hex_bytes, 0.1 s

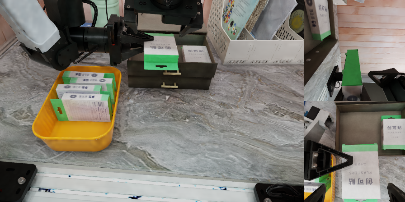R 21 189 412, -7 87 48, 100 6 2, 88. L 1 240 452, 100 2 -1, 2 -100 3, 17. Camera 397, 2 69 73, 100 -3 0

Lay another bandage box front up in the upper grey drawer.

80080080080080080007D7F48147FF7FE7F6815DA0
